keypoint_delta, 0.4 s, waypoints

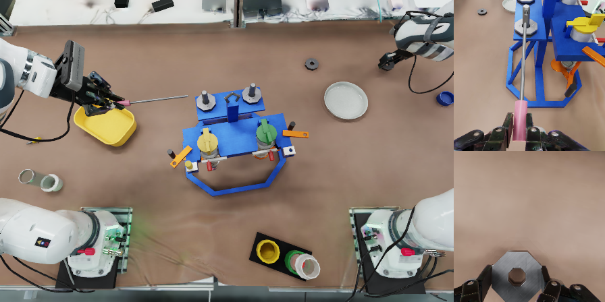R 695 896 717, -5 98 18, 97 1 26, 58. L -326 598 355, 61 79 8, 16 -2 -99, 16. Camera 934, -2 94 33, 100 2 0

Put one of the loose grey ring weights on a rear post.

R500483493540501506463501486 L490504486493504519498502489
